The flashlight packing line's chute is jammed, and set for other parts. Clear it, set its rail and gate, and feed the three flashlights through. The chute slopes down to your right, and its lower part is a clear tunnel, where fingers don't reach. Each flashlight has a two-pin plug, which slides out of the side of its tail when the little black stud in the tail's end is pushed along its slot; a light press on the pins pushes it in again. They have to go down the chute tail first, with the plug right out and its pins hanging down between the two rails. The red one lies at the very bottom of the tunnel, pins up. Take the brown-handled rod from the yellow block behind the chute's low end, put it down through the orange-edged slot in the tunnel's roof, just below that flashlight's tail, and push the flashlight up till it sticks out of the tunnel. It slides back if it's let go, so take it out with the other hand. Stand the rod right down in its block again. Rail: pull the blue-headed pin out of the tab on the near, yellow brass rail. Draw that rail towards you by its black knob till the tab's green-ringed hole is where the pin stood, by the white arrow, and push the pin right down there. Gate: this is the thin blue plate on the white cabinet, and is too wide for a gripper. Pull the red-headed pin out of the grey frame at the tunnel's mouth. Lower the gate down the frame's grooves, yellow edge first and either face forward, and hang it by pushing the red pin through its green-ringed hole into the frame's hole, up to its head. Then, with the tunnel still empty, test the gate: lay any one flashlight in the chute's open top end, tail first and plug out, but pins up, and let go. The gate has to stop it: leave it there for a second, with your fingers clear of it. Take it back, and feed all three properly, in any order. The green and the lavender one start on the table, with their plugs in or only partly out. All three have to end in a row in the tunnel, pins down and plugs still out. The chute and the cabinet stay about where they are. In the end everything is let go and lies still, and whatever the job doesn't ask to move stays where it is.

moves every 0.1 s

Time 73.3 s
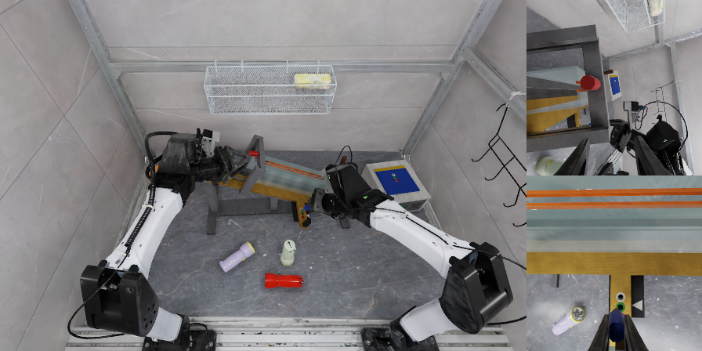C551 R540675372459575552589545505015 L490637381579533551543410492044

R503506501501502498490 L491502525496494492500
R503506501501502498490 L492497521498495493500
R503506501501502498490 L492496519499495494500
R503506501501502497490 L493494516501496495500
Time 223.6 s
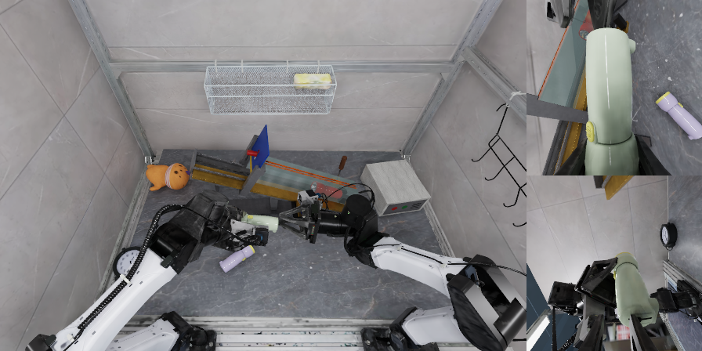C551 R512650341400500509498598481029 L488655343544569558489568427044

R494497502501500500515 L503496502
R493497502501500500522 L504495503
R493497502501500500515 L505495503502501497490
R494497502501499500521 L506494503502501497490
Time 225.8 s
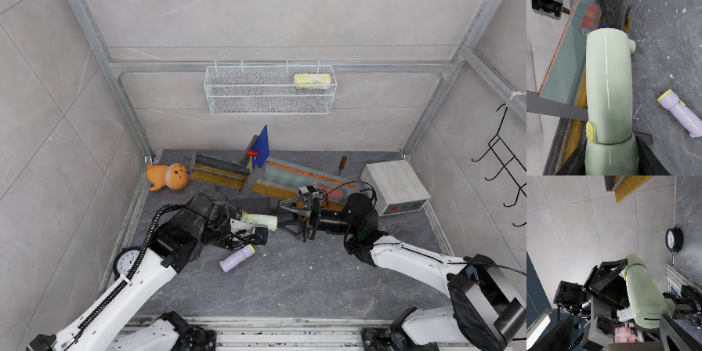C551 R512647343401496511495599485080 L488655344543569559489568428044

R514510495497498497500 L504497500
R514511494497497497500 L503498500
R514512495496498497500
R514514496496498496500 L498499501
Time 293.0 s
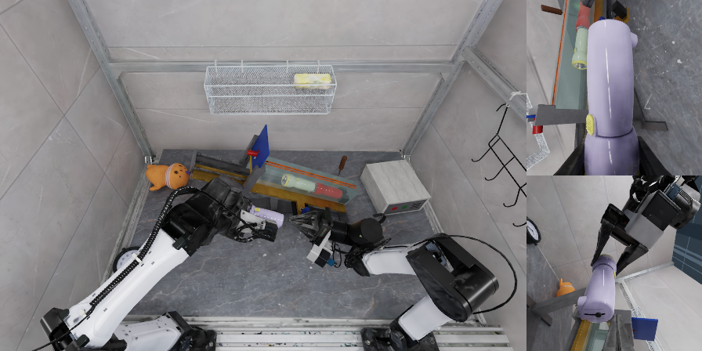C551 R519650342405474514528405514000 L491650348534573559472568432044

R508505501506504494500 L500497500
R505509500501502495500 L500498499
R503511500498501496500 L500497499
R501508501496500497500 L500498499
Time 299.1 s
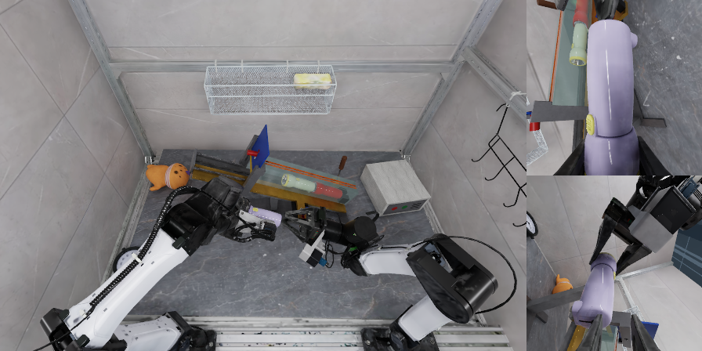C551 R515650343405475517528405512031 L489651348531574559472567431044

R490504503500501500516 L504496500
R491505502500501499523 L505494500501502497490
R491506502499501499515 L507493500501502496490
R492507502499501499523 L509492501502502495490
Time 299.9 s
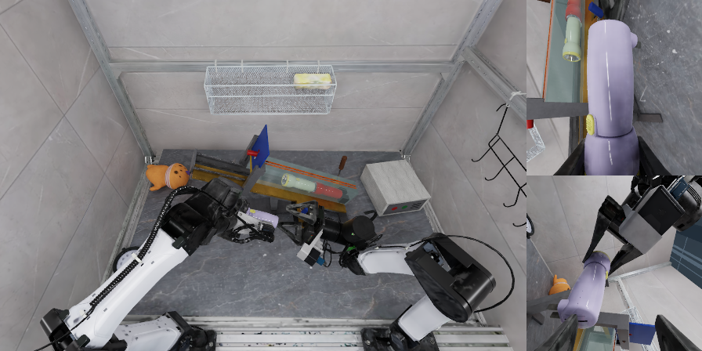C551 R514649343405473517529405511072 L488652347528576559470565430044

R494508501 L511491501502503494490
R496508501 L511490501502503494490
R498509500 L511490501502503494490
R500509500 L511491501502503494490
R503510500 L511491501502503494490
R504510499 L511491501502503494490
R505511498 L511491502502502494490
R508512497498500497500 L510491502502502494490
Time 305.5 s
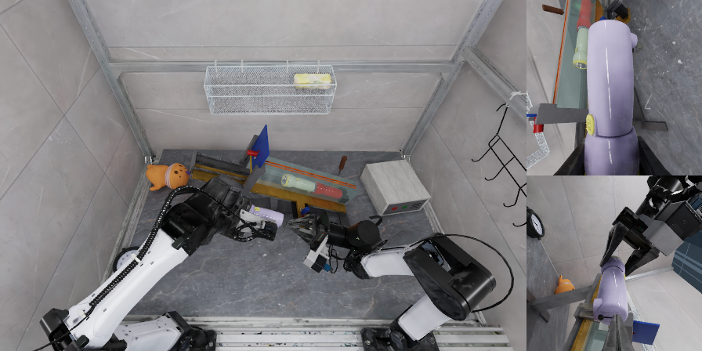C551 R517653341404476514526404509000 L491650348534573559473568432044

R496500509498503501500
R496500508498502500500
R496501507
R496500507
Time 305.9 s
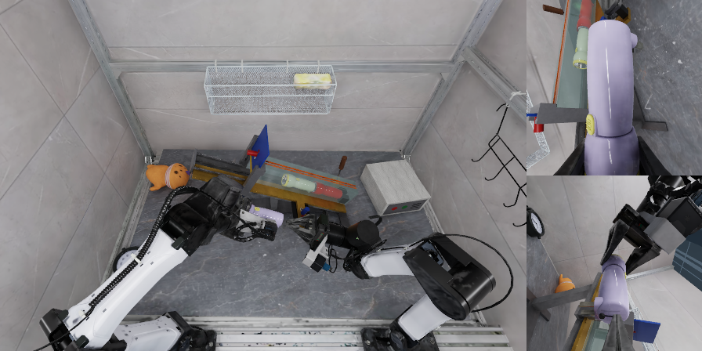C551 R517654341404476515526404510000 L491650348534573559473568432044

R496499507
R496499507
R496499507
R496499506
R496499506
R497499506
R496499506
R496499506
R496499506
R496499506500502500500
R496498505501503500500
R497498505500503500500
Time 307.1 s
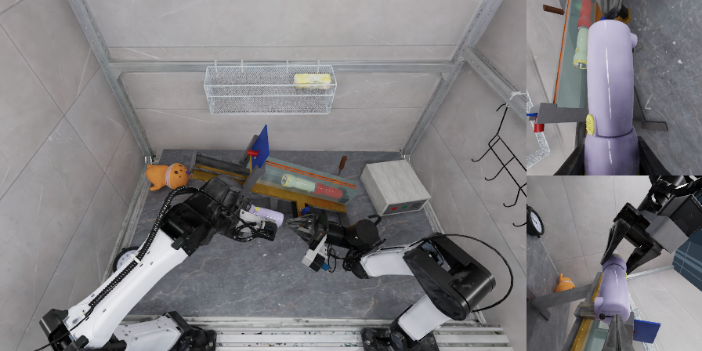C551 R517654341404476515525404509000 L491650348534573559473568432044

R497499504
R498498504
R499497503
R499497503
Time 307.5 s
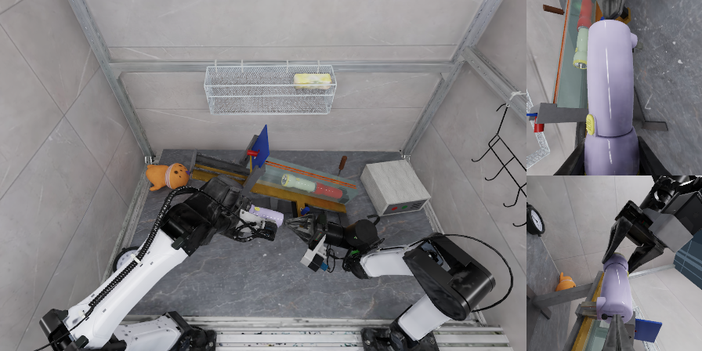C551 R516654342404477516525404509000 L491650348534573559473568432044

R499497503
R499496503
R499497503
R499496503
R499496503
R499496503
R499496503
R499496503
R499496503
R499496503
R498495503
R496494504
R495494504501501501500
R495494503
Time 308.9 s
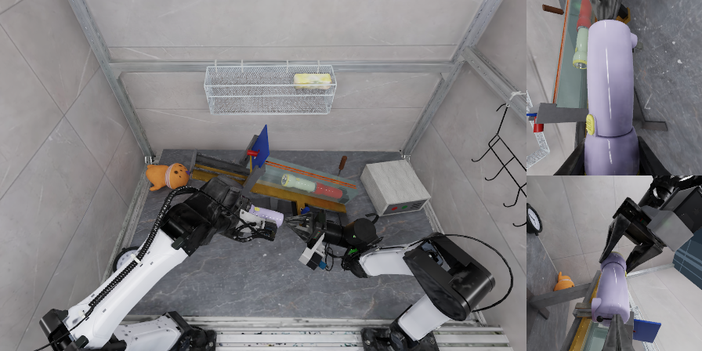C551 R515653343404476517526404509000 L491650348534573559473568432044

R495496503501502501500
R494497503
R495497503
R496497502
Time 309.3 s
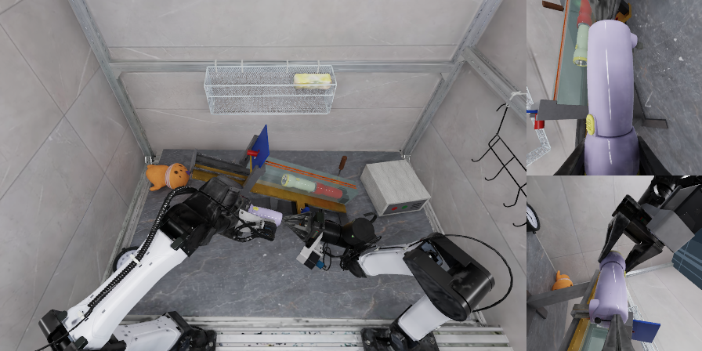C551 R515653343405476518526404508000 L490650348533573560473568432044

R496497502501500500514 L502501500
R495497502501500500514 L503502500
R493496502501500501524 L503502500
R493494501501500501514 L503502499
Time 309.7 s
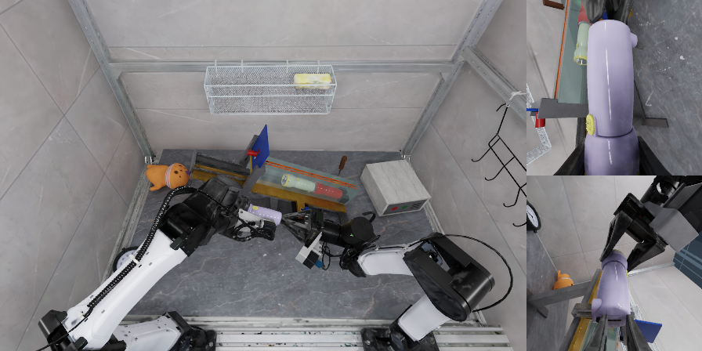C551 R514653344405476519525404508022 L489649348532573561473568432044

R492494501501500501521 L504503499
R492496500501500501515 L505502499
R493498500500499501522 L507501499499503498490
R495499500500499500515 L509500499499503497490
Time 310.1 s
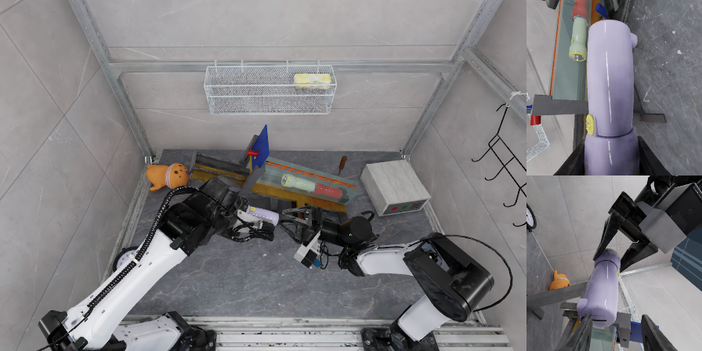C551 R513651344405475519527404507050 L488650348529574560472567431044

R495500500500499500508 L510499500500503496490
R496502500 L512498500500503495490
R496502500 L512498500500503495490
R496502500 L511498500500503495490
R498503500 L512498500500503495490
R500504499 L512498500500503495490
R502504499 L511498500500503495490
R505505499 L512498500500503495490
R507505498 L512498500500503495490
R508506497 L512498500500503495490
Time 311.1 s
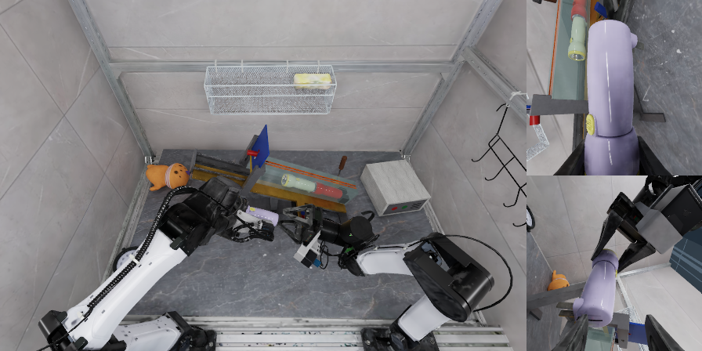C551 R513651344405474519527404506053 L488650348529574560471567431044

R511507496499499498500 L511498500500503495490
R514508496498499497500 L510498501500503495490
R515509496497499496500 L509498501500502496490
R513509495497498496500 L507499502500501497490
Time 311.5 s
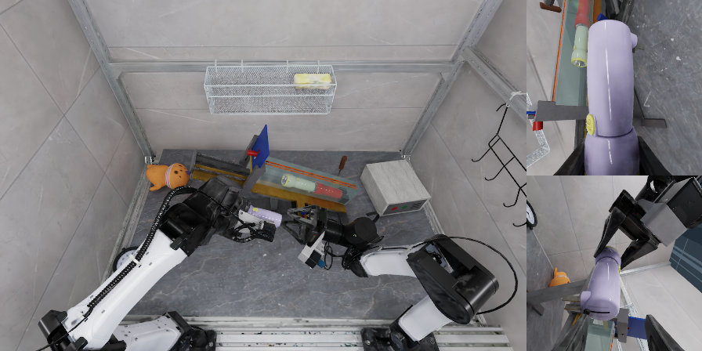C551 R516652344405476520526404506053 L490650347533574559472567432044

R512507495498498496500 L503500502
R512506494498498496500 L501501502
R512505494499498496500 L500501503
R509505494499498497500 L500501503
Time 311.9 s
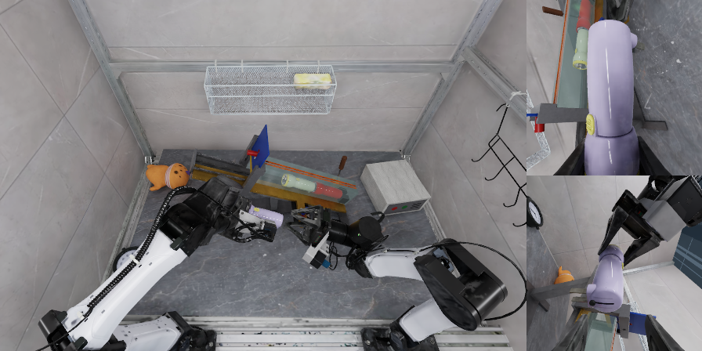C551 R519652343404478519523403507054 L491650347534573559472568432044

R506505495499498498500 L500501503
R505506495 L499501503
R505505496 L499501503
R505504496 L499501503
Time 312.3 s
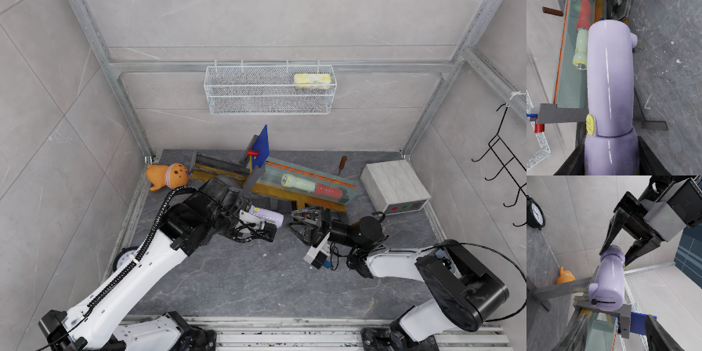C551 R519653343404479519523403508054 L491650347535573559472568432044

R504504497 L499501503
R504504497 L499501503
R504504497 L499501503
R504504497 L499501503
R504504497 L499501502
R504504497
R504504497
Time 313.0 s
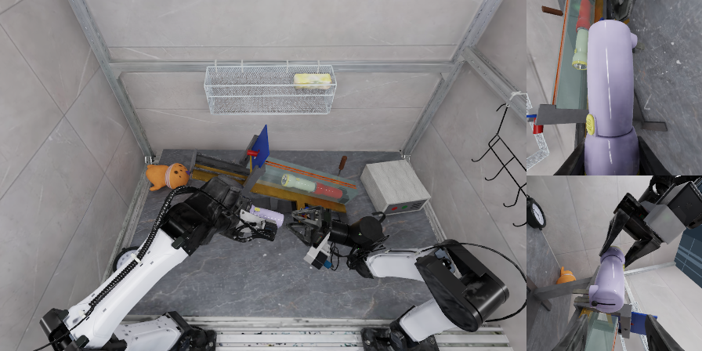C551 R519653343404480519522403508054 L491650347534574558472567432044

R504503497
R503501497
R502498498
R501497498
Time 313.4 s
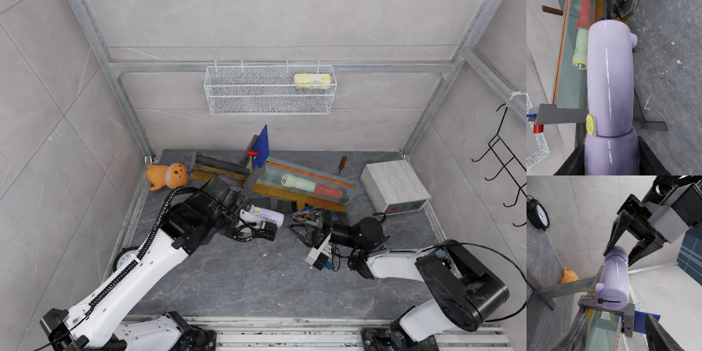C551 R520654343404481518521403509054 L491650347534573559472567432044

R501497498
R501497499
R501497499
R501497499
R501497499
R501497499
R501498499
hold
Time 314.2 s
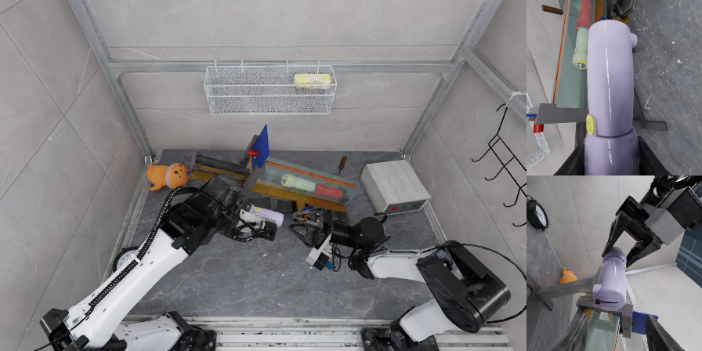C551 R520654342404480518522403508054 L491650348534573559472567432044

hold
hold
R504500509501499498500 L489492507502498503490
R507500518503497497500 L477485513503495507490
R509500527505496496500 L468478518504494510490
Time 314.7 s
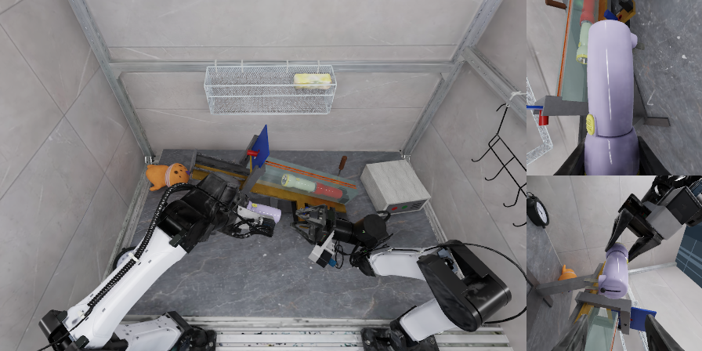C551 R523653345403481518521402506054 L488646350531572562474569433044

R503501521504496497500 L473485513502495509490
R503506518503495496500 L472489511500496511490
R505508516503494495500 L470491511499496513490
R507508523504494494500 L465486515500495515490
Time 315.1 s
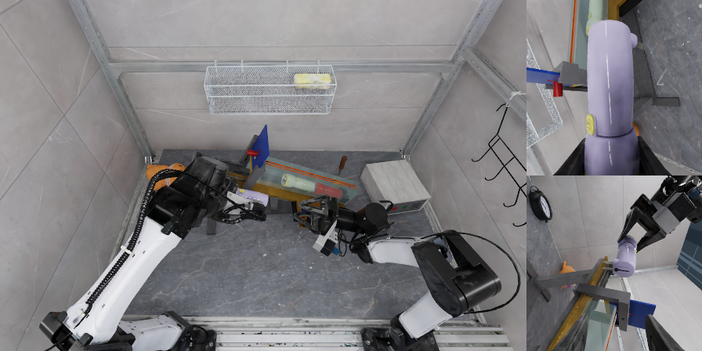C551 R525653352402483514517402504054 L479639356521571567474570434044

R505507519503495495500 L472491510500497512490
R505509518503494495500 L474493513499497512490
R506511519503493494500 L473495518498497511490
R509512525503494494500 L472493524498497511490
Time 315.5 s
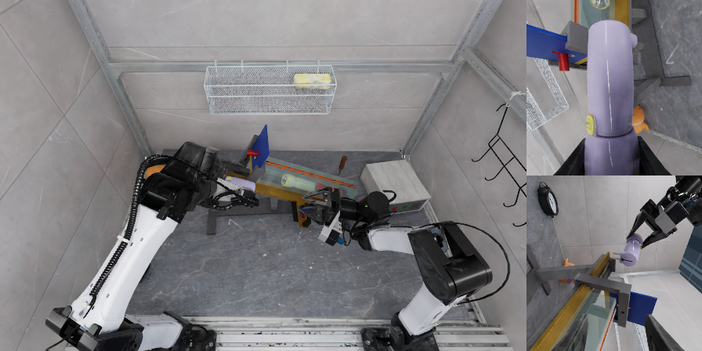C551 R529654359401487509513401500054 L471634363511571569472569434044

R510512527503494493500 L476497530498498509490
R510513527503493492500 L483501534497500507490
R508513524502493493500 L490505532496502505490
R505513516501495495500 L494509534495502504490
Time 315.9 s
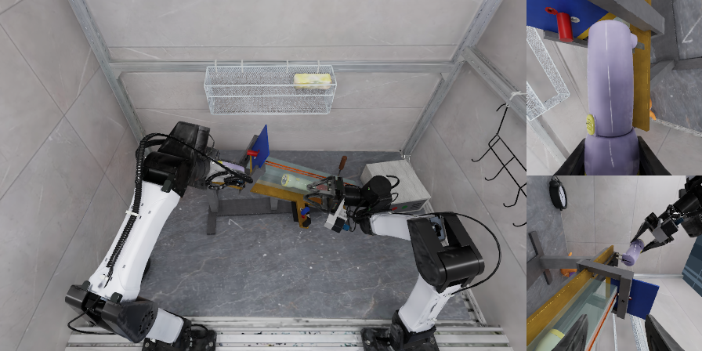C551 R533655367400492505508400495054 L465633375504572569471567432044

R500514507499496497500 L497511535495503502490
R498512502498497498500 L499510527496503501490
R497508503 L499513525495503501490
R498507504 L501514523495502500490
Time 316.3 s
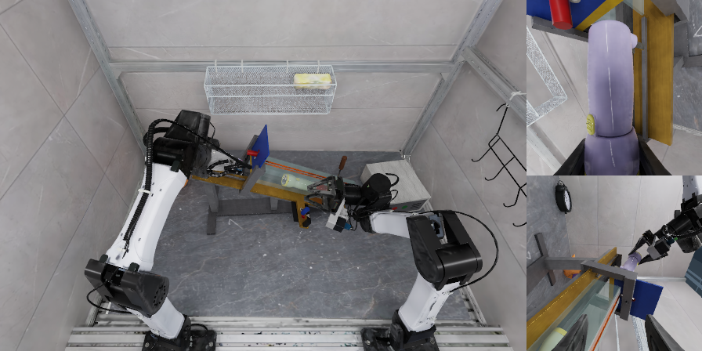C551 R533656367400494502506400495054 L463636385503574567471565430044

R498507505 L502512523496502500490
R498507505 L502515519496502500490
R498507505 L503516514496502500490
R498507505 L503512511497502500490
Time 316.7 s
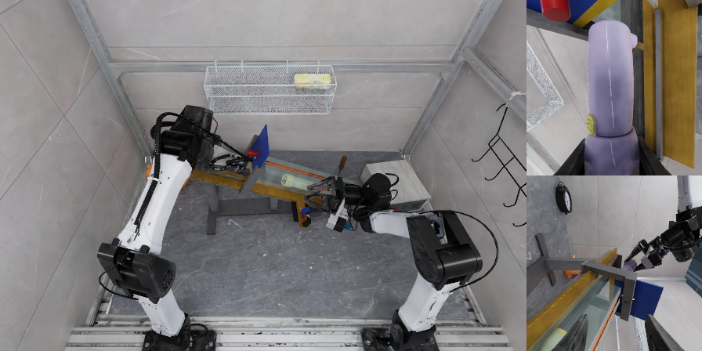C551 R533656367400494502506400496054 L463640391502576565471563427044

R498507505 L504509510
R498507505 L504508509
R498505505 L504509508
R498502504 L504508506
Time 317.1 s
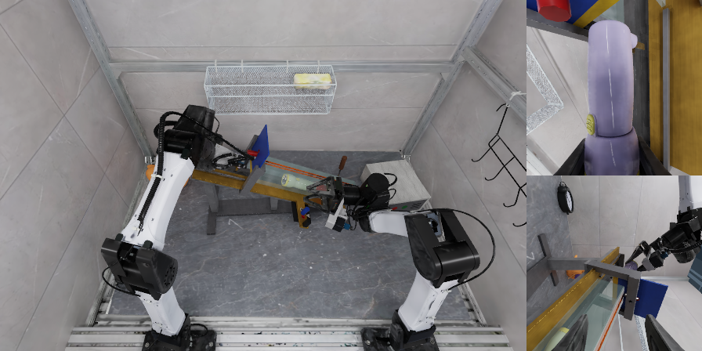C551 R533658368400494502506400497054 L464641393502576565471563428044

R498500502 L504508504
L503509502498502500490
L503509502498502500490
L503509501497502500490
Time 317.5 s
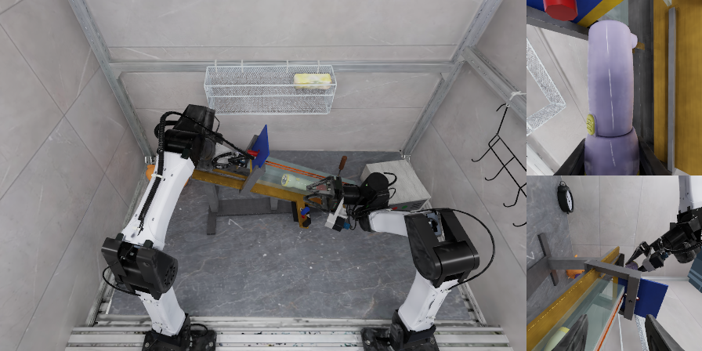C551 R533658368400494502506400497054 L464641394502575566472564429044

R499502498 L502510501497502500490
R500504496499500500500 L502510500497502500490
R500504496 L502510500497502500490
R500504496 L502510500497502500490
R500504496 L502511500496502500490
R501504496 L502511500496502501490
R501504497 L502511500496502501490
